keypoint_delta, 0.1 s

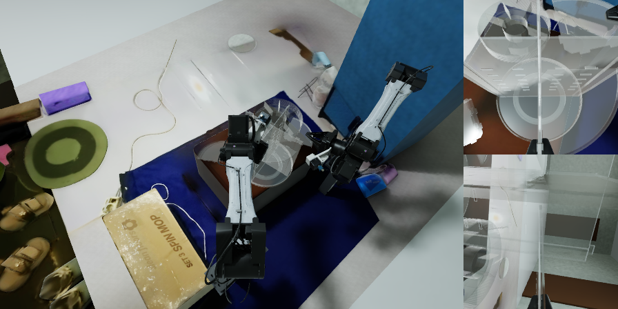R 286 790 561, -77 17 61, -18 -98 5, 4. L 90 739 486, 42 70 58, 81 0 -59, 4. Camera 1023, 0 86 52, 100 0 0

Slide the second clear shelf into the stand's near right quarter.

R487497493501492505504501505 L501502501493504500500504494
